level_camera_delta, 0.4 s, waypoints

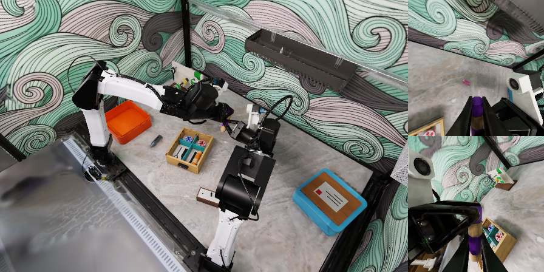R 83 618 579, -69 7 72, 49 78 39, 20. L 93 590 612, 75 46 48, 65 -38 -65, 19. Camera 821, 0 77 64, 100 0 0

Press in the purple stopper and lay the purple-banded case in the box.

R504496501501502500489 L497505501501500504488
